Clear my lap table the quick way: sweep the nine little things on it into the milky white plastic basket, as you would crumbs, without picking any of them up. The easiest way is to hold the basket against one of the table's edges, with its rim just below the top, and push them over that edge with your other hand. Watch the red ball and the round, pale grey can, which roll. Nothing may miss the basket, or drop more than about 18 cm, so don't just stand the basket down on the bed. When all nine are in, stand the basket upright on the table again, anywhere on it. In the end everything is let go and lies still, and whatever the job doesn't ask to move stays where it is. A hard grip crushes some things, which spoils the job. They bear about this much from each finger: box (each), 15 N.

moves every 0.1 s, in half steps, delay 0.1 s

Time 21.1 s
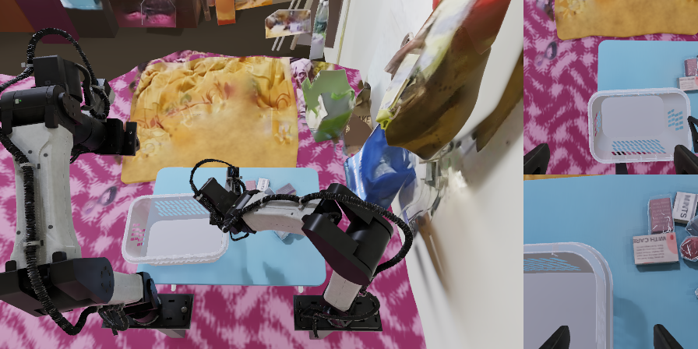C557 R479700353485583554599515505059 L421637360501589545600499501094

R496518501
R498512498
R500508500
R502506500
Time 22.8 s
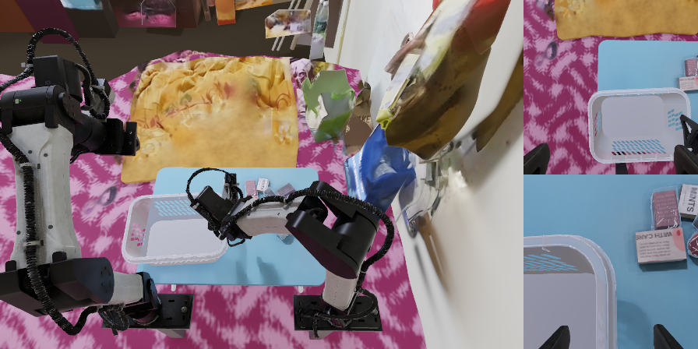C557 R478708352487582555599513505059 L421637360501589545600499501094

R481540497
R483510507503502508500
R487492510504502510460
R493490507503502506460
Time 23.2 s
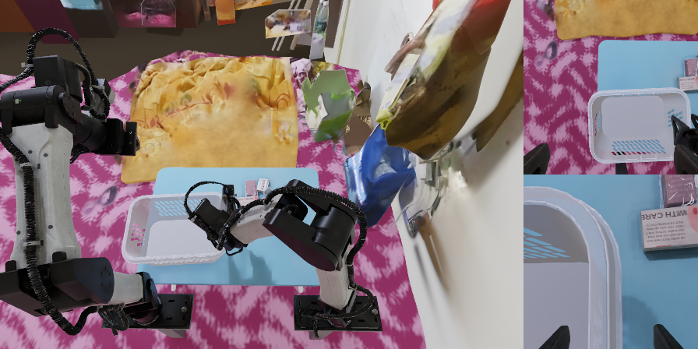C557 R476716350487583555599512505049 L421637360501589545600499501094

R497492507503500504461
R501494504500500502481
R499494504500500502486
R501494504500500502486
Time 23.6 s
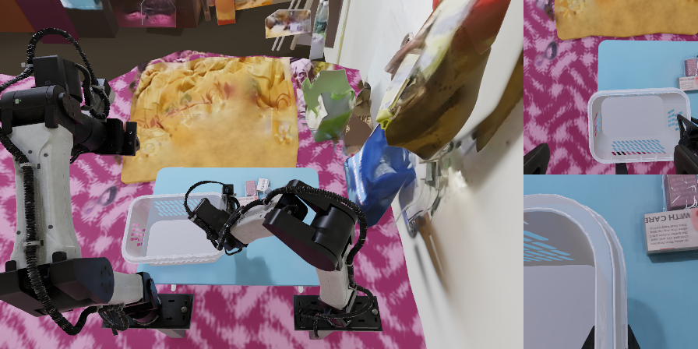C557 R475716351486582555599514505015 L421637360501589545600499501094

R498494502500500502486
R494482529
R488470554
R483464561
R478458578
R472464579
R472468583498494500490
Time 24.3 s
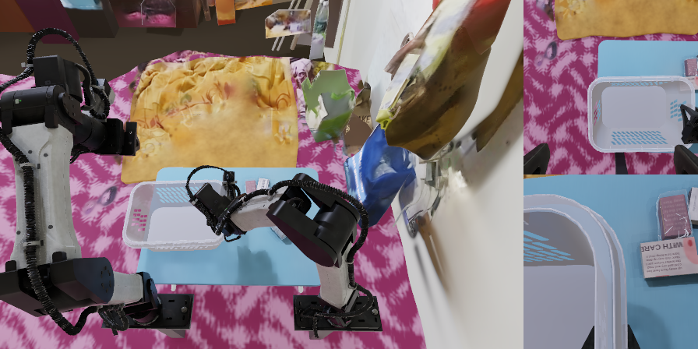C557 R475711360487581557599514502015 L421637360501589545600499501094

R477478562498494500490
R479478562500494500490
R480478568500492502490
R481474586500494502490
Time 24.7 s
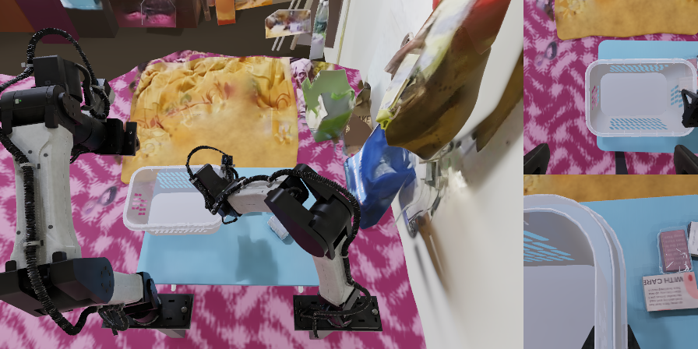C557 R474708371489581558599513502015 L421637360501589545600499501094

R481476572501494504490
R483474573503494506490
R483478573501492504490
R483478588501492504490
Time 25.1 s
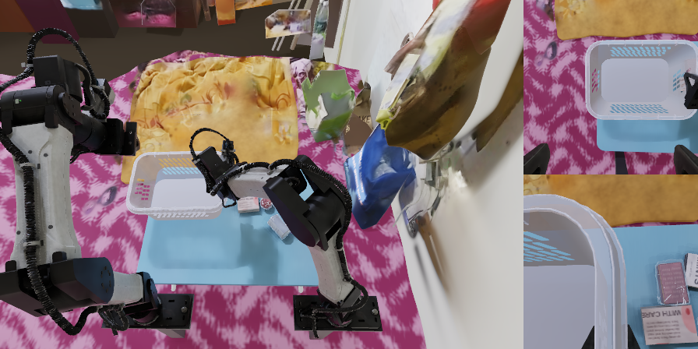C557 R474705382490580559599512501015 L421637360501589545600499501094

R485480573503494506490
R489480575503494506490
R490482576503494506490
R488480593503492506490
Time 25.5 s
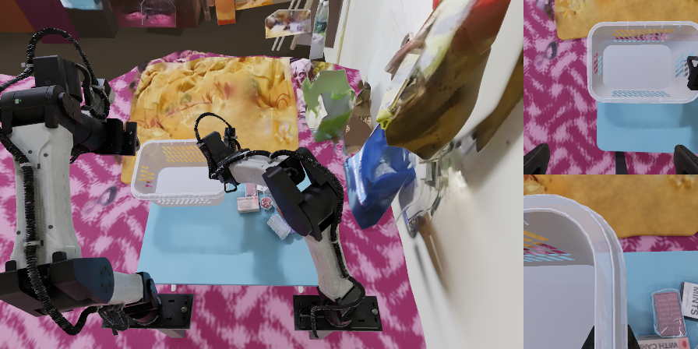C557 R475704393491579560599511501015 L421637360501589545600499501094

R492480576503494508490
R500480577505494507490
R500484577503494506490
R498484591505492505490
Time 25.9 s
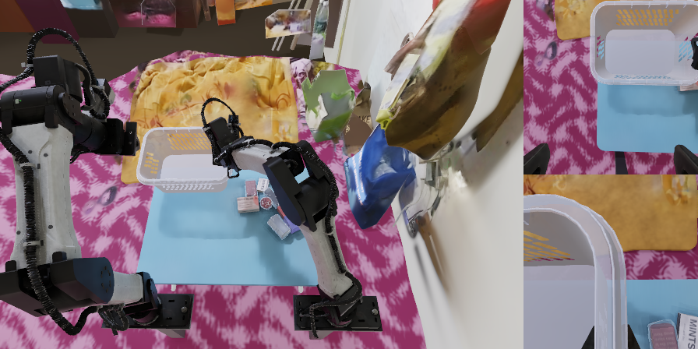C557 R478703404491578562599511500015 L421637360501589545600499501094

R496486576503492508490
R505486574505494507490 L514516502504506499491
R510488575505492505490 L531530501508512497491
R510490590505492507490 L543540503512516496495
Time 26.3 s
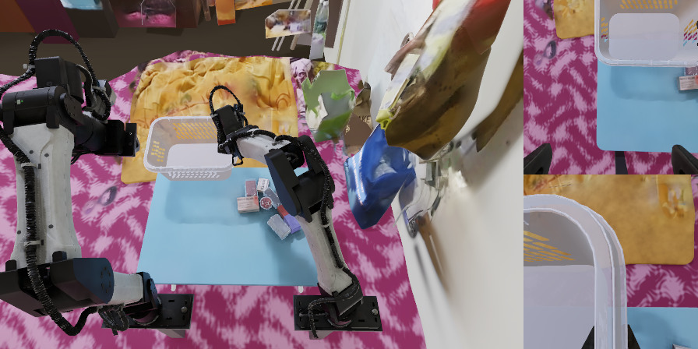C557 R481703415492577564599511499015 L422640360501590544600499500089

R505490572505492507490 L536514509518514497500
R513492571505494507490 L543512516525516494487
R517494570505492507490 L554522520527520492487
R519496584507492507490 L568540518527524490492
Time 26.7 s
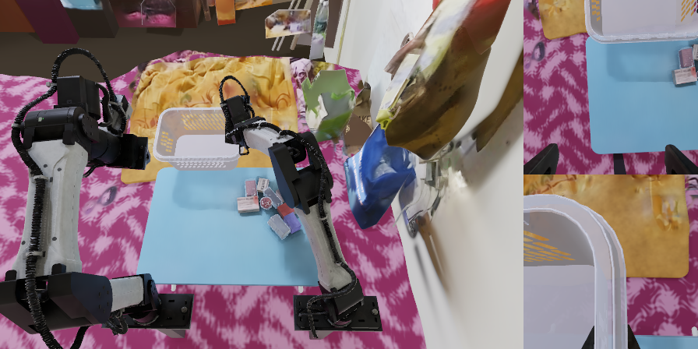C557 R486704426493576565599511498015 L428648359506589545600497492077

R515494569505492507490 L554520520525520492500
R525498567507492507490 L552516524529518491486
R528502564507492507490 L555518528531518489487
R534506574507490509490 L568534522531524489493
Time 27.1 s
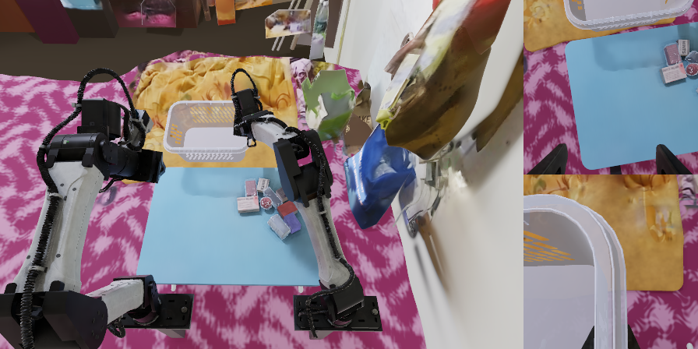C557 R492706435494575566599510498015 L436656358513586549598496481064

R522502563507492509490 L554516522527518490500
R529506558509492509490 L555512528528518487486
R533508554511492508490 L557514530532518487486
R538512561514490510490 L570530523532522485493
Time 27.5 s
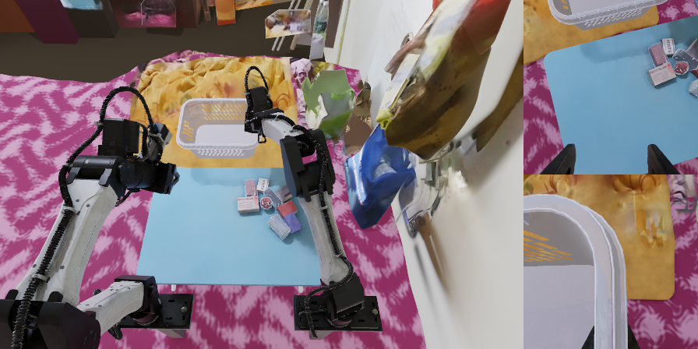C557 R501710442495575566599510496015 L444665359521582552595495470051

R525504557514490512490 L556514522526516488500
R531506556518492511490 L557508528530516485487
R535504553520490511490 L559508531532518485487
R537510555522490513490 L570528523532524483492
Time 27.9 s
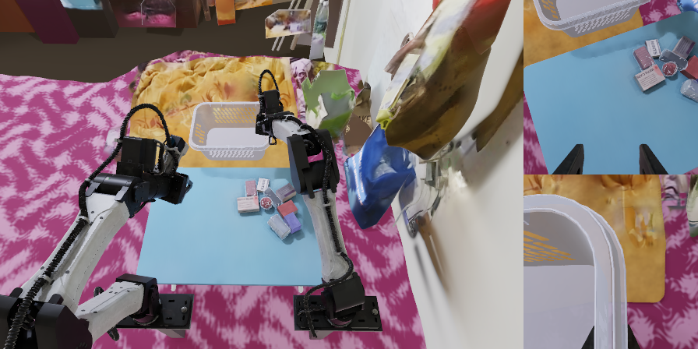C557 R510716445496575565599509496015 L453674359529578555592494460039

R527512542518490511490 L556510524526518486500
R535534529514490510490 L559506527530518485486
R538548520513490508490 L565508530532520483486
R542556520513490508490 L575530525530524483493
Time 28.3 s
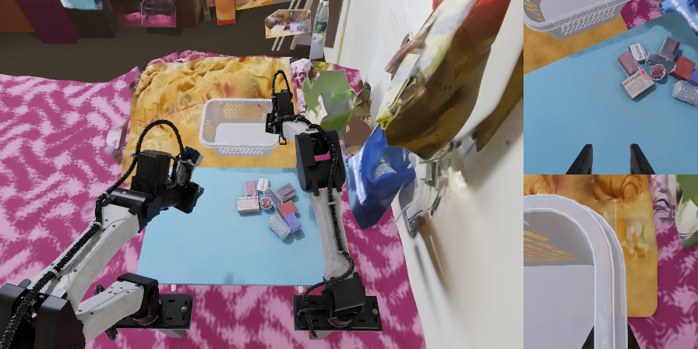C557 R518719449495572569599511496015 L460681359538573558587494450025

R530540522513490508490 L558518523524518486500
R534536521515490508490 L561510527528518484488
R531530519516490510490 L565504530530520483488
R529530520518488509490 L568516524528522484493
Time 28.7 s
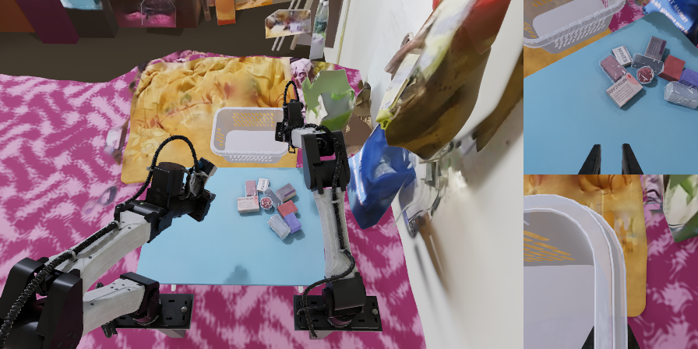C557 R527729449496572569599510495015 L468690360546568557581495442013

R527532518516490510490 L562512523526520484500
R515522516513490508490 L544488524526514484500
R509516517511488508490 L540478524526512486492
R503508518513488508490 L538478520524512486492
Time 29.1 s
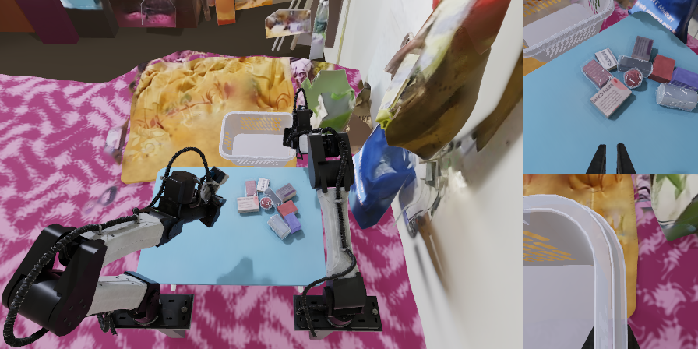C557 R534735448496571570599511495015 L475697360552564557576495435005

R501508518514488510490 L537490515519512489500
R504510516511490508490 L530494510515512492500
R506512513509490509490 L528490510515510492500
R504514512509490509490 L526488510515510492500
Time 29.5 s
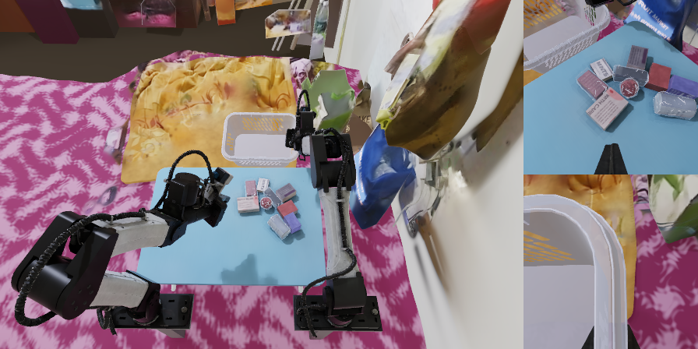C557 R536736449495570571599511496015 L478698362556560558574496433000

R502512510509490509490 L525492506513512492500
R502512510509490509490 L525494504513512492500
R498510510509490509490 L523492505513510494500
R494506513509490509490 L521488503513508494500
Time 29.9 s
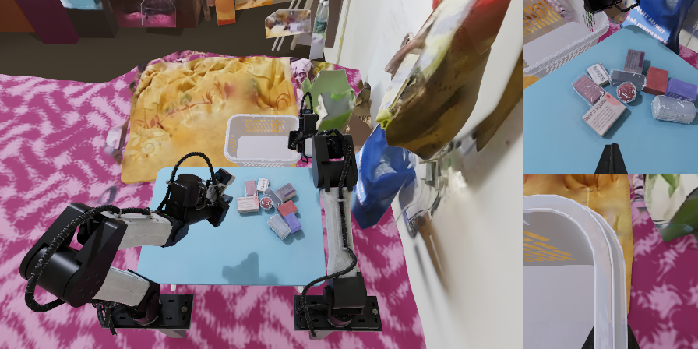C557 R538738448495570571599512496015 L480699362558558557572496431000

R492504513509490507490 L517484503511508494500
R490500512509490507490 L513484504510506496500
R490500512509490507490 L511488504510506496500
R490498514509490509490 L511488504508506497500
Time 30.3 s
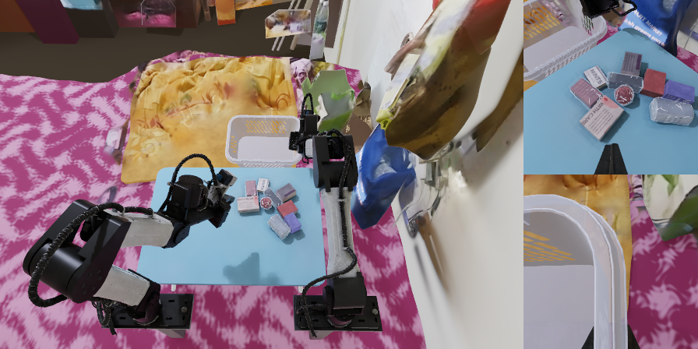C557 R538739448495570571599511496015 L481699362559556558572497430000

R490498514509490509490 L509490503508506497500
R492498511507492507490 L506494501504504497500
R493496509505494505490 L504496499
R493492509505496503490
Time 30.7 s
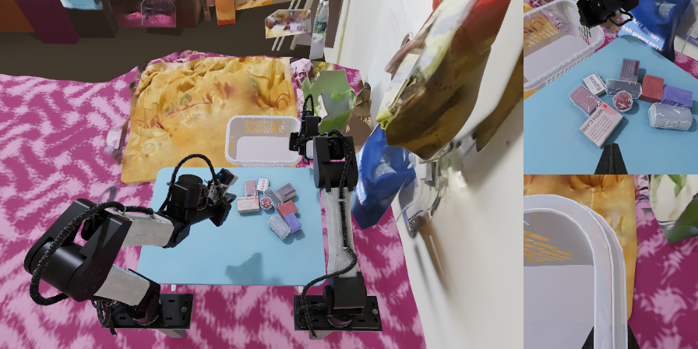C557 R538740449491568572599514499015 L482698363561553558570498429000

R495488509
R497490509
R499492506
R501494504
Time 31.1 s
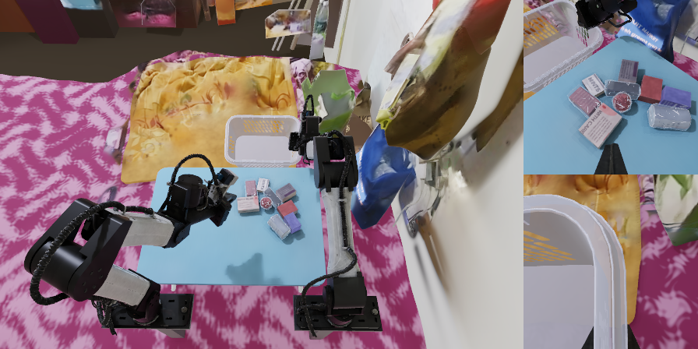C557 R537740449489567573599516501015 L483698363562553558570498428000

R501494504
R501494504
R501494504
R501496504
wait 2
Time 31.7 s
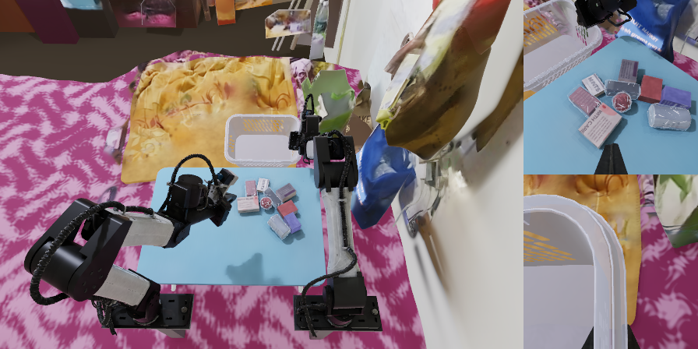C557 R537739450489567574599516501015 L483698363562553558570498428000

hold
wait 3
R500512490 L520518485502510500500
R499520482 L540532470502522498500
R498528476 L558544459503530495500
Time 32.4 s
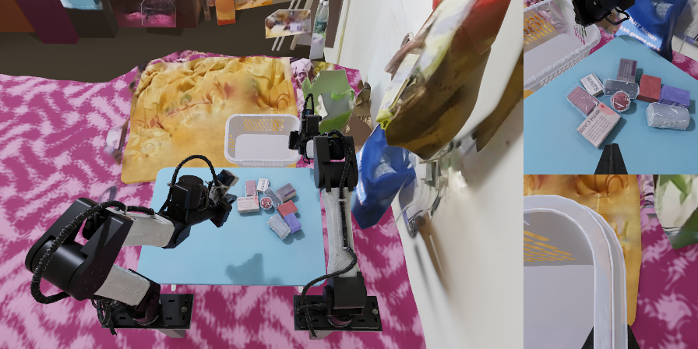C557 R537739450489566574599516501015 L484700361563554556568497427000

R499536470 L567536459509534493500
R499536468 L562516472515530490500
R498526476 L565510476516532487500
R497518482 L567510477518532485500
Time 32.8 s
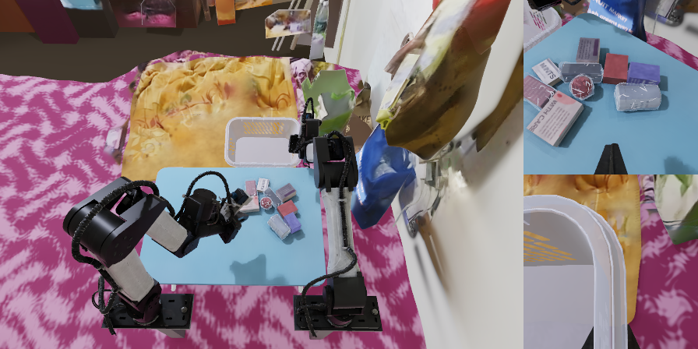C557 R537742448489566574599516501015 L492710352570556543555495417000

R498512488 L559510479516530485500
R498514486 L560518483516528485500
R500516484 L561520490518528483500
R500516484 L554514498518522485500
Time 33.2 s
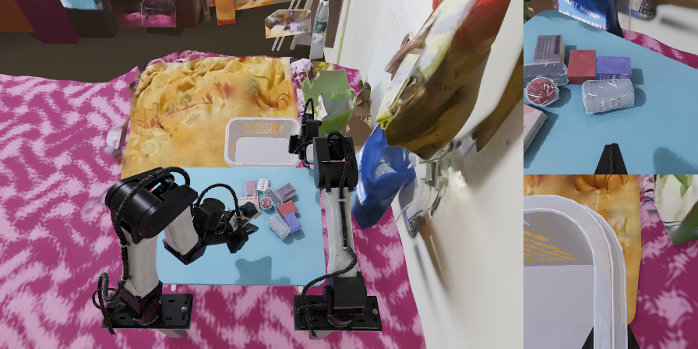C557 R537741448489566575599516501015 L499718346577555532542494410000

R500514486 L548518511518518483500
R501506492 L542516520518514483500
L536528521516512485500
L529526516514510488500
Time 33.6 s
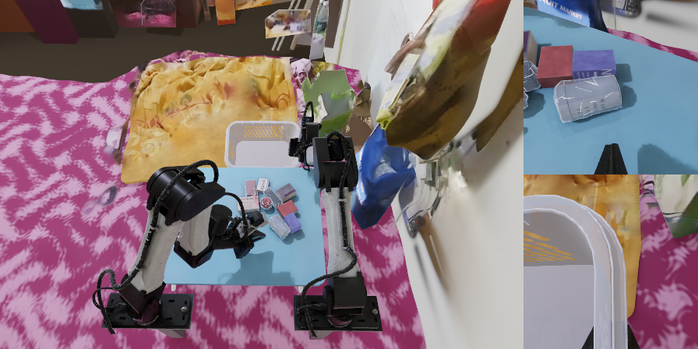C557 R537744446489567573599515501015 L504726345581552527535494406000

R500496502 L525508514512508488500
R500496502 L521502519512506488500
L519502519510506488500
L515510520509506491500
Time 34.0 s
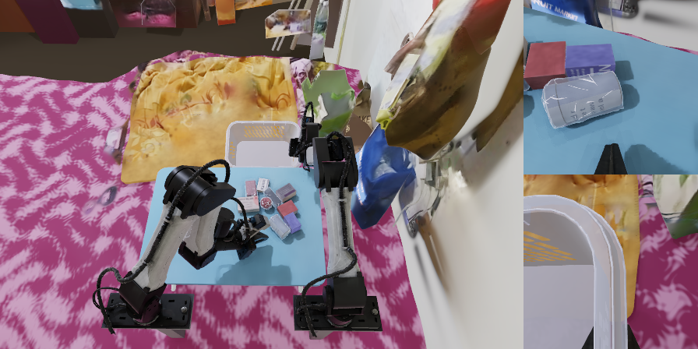C557 R537744446489567574599515501015 L506731346583549526532495405000

L511512517507506493500
L509508517507506495500
L505508519507504495500
L505512517505504495500
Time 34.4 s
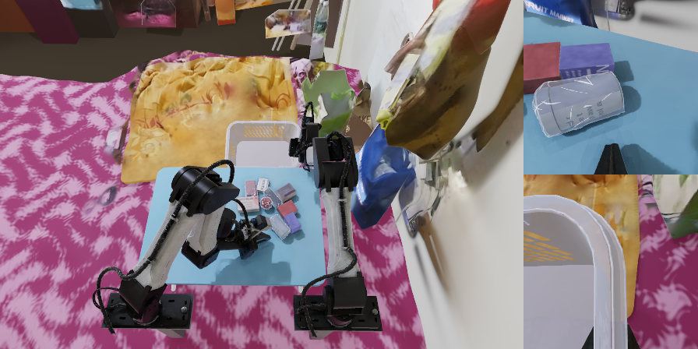C557 R538744446489567574599515501015 L508733346585547524529496404000

L502514516505502495500
L502508514505502495500
L502500512505502495500
L502496514505502495500
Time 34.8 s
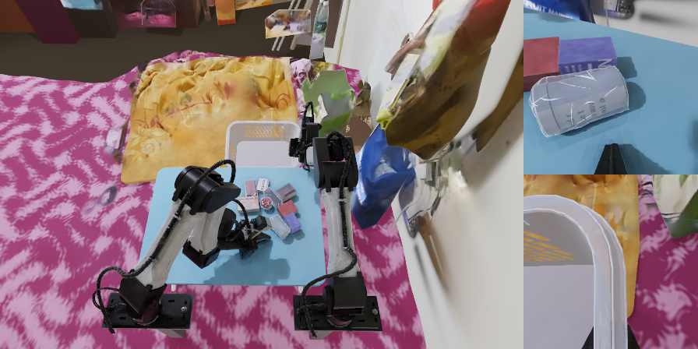C557 R538744446489567574599515501015 L508735347586546523528496404000

L502496514505500495500
L502498514
L501498508
hold
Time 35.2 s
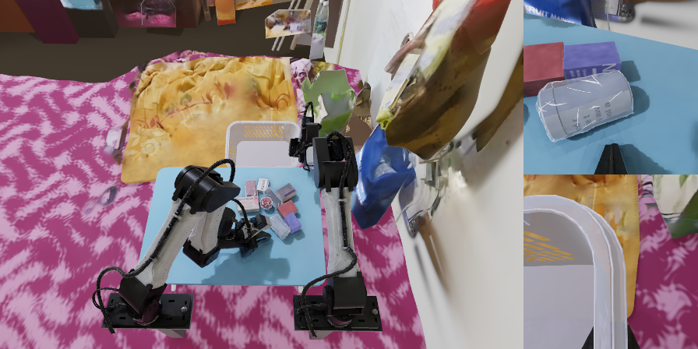C557 R538744446489567574599515501015 L508735348586545524528497404000

hold
hold
hold
hold
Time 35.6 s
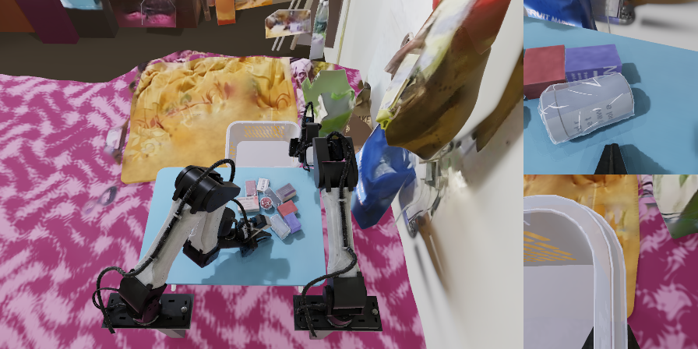C557 R538744446489567574599515501015 L508735348587544524527498404000

L500514512
L500524524500500498500
L500524553501500496500
L497518569501500494500
L494520556
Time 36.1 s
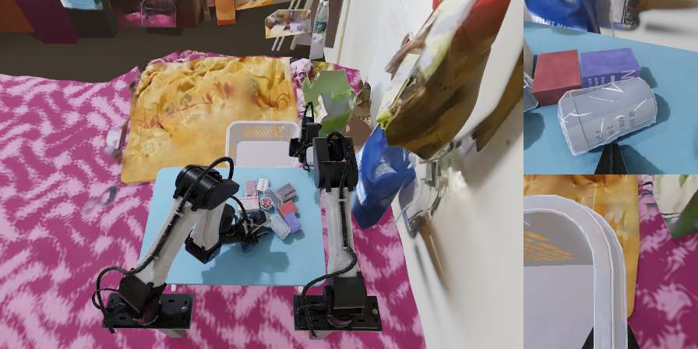C557 R538744446489567574599515501015 L509736355588539526528500404000

L494520552492502499500
L497524549488506502500
L498524541488506502500
L494526550486504504500
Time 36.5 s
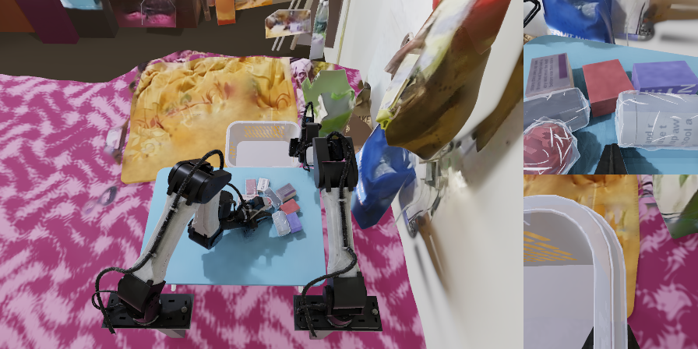C557 R538744446489567574599515501015 L509735368590534528529503404000

L494530550483504507500
L496530539483504509500
L495528547483502509500
L494530550483502509500
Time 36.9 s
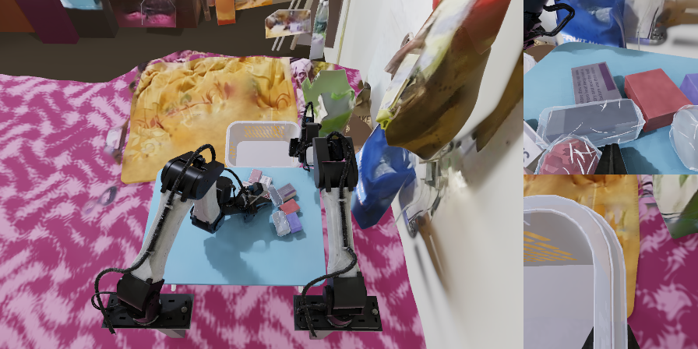C557 R538744446489567574599515501015 L509734379590533528528503404000

L497528543485502508500
L494530552483502509500
L494534552481502507500
L497532543481502507500
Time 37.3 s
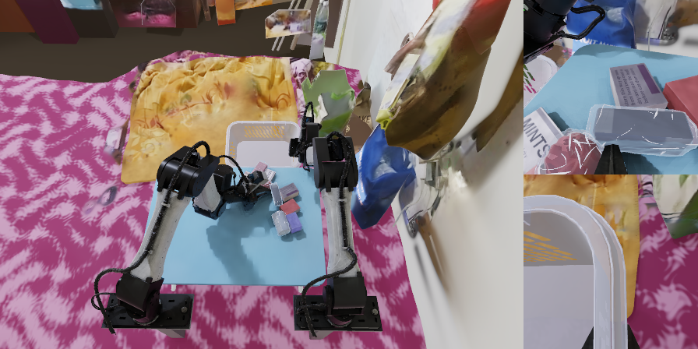C557 R538744446489567574599515501015 L509734390590533528528504404000

L495530547483502507500
L496532551481502507500
L497532543483502507500
L493530548483502507500
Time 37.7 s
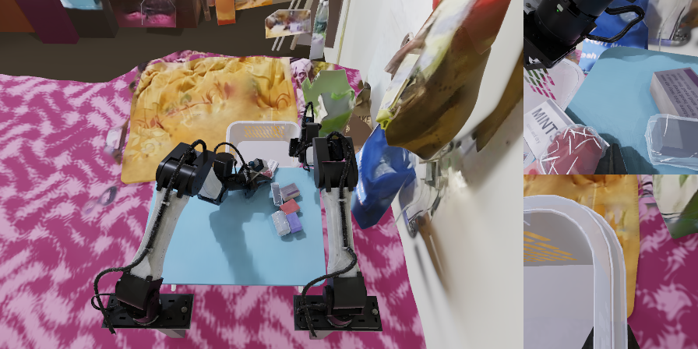C557 R538744446489567574599515501015 L509734402590533528528504404000

L494532550481502507500
L497530543481502507500
L495530545481502507500
L495530547479502505500
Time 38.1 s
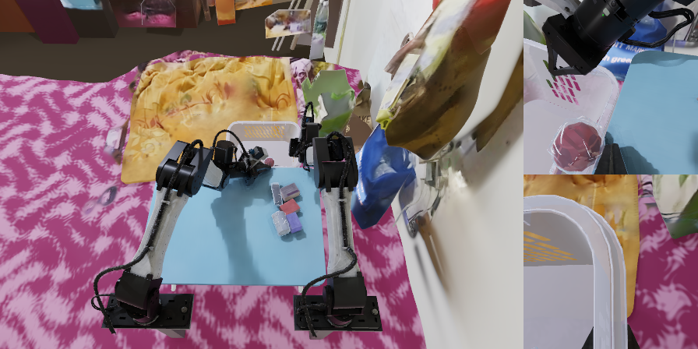C557 R538744446490567573599515500015 L509734414590533528528505404000

L496530539481502505500
L495528543481502505500
L496528549479502505500
L499526543481502505500
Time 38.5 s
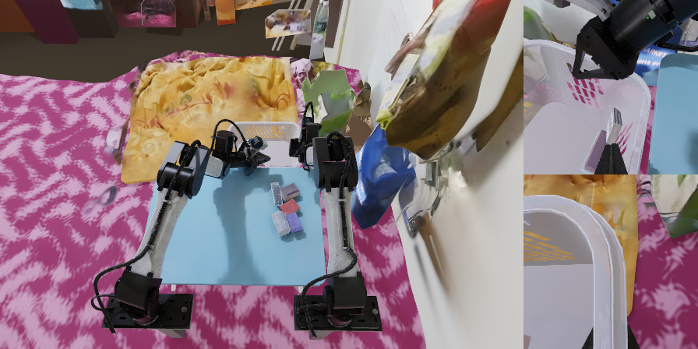C557 R538744446490567573599514500015 L509734425590533528528505404000

L496516513479502505500
L494510485477502506500
L489468471479502505500
L485418470484502504500
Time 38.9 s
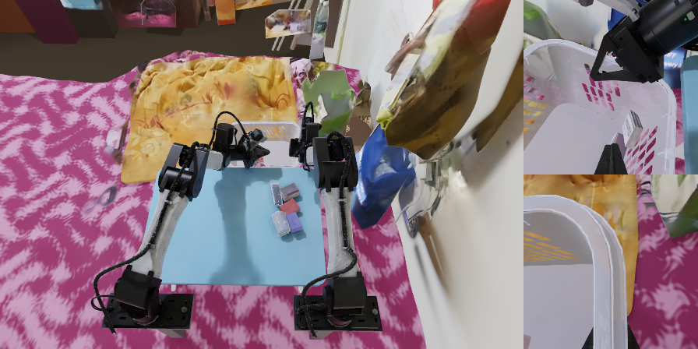C557 R538744446490567573599514500015 L508735430590535527528502404000

L488380447488502502500
L494340438
L507368418
L515408415
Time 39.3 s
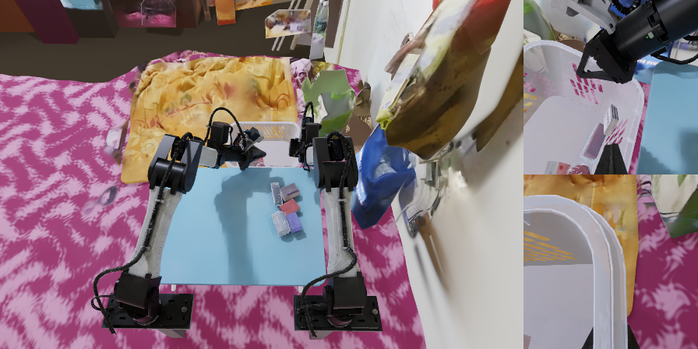C557 R538744446490567573599515500015 L504724421589539525529497404000

L521446412
L522466436
L527462441
L530448445506496497500
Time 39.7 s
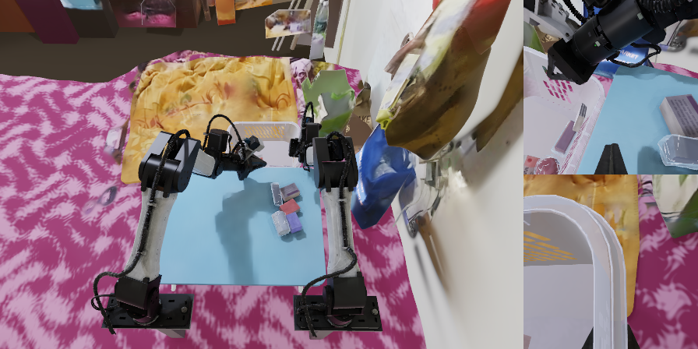C557 R538744446489567573599515501015 L505721407589539522526495404000

L532444430506494499500
L529442455508494499500
L532446459508492499500
L529454455506490499500
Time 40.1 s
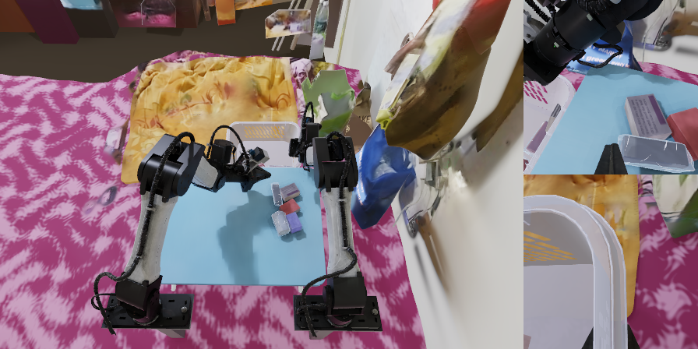C557 R538744446489567573599515501015 L509719395589540521525495403000

L532462434504490499500
L531462455504492497500
L532458457506490497500
L530456457506488497500
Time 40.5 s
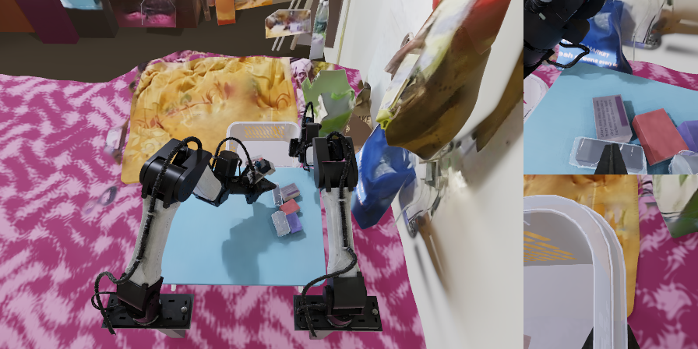C557 R538744446489567573599515501015 L513720384589541521525495403000

L529458439504488499500
L528456459506490497500
L530458459506490497500
L527460455506486497500
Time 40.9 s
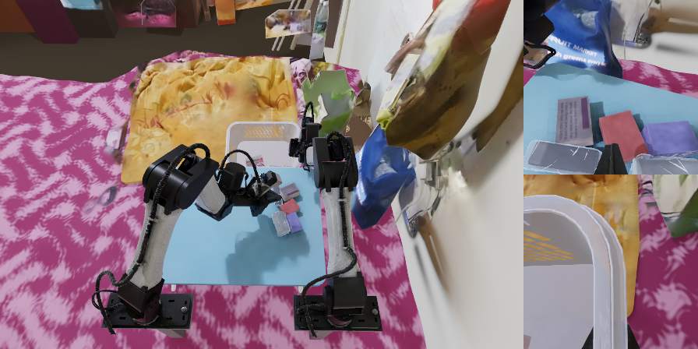C557 R538744446489567573599515501015 L517719373588542521525496403000

L529464439504486497500
L527462455505488495500
L528460459505488495500
L526460458505486495500
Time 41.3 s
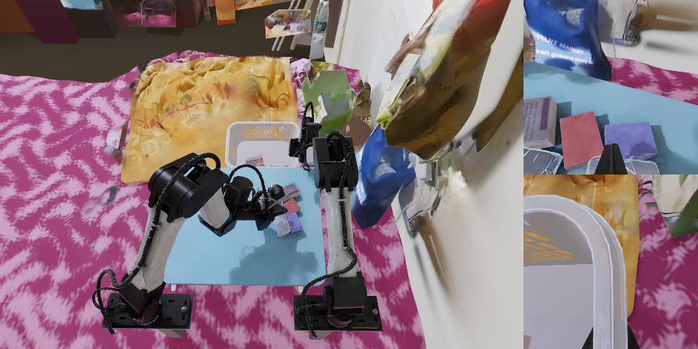C557 R538744446489567573599515501015 L521719362588543521526496403000

L528462443505484495500
L526462458505488493500
L526460460505486493500
L526460460505484493500
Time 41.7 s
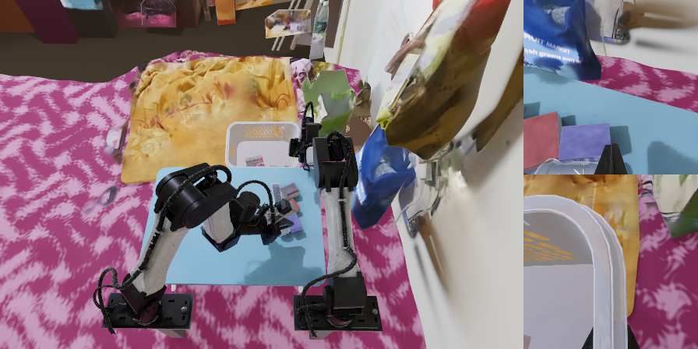C557 R538744446489567573599515501015 L525720351587544521525497403000

L528462445503482493500
L525462456503486493500
L524468462503484493500
L525472464505482491500
